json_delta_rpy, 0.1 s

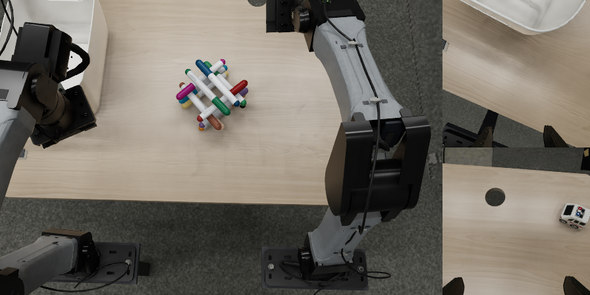R 488 -178 164, 63 4 -77, 8 -100 1, 85. L 229 229 172, 16 9 -98, 46 -89 -1, 45. Camera -26 -45 855, 31 1 -95, 3 -100 0

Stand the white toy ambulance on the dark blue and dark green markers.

{"right": {"position": {"x": 17.0, "y": -19.9, "z": -21.6}, "rotation": {"roll": 0.2, "pitch": 0.7, "yaw": -4.5}}, "left": {"grip": 0.50}}
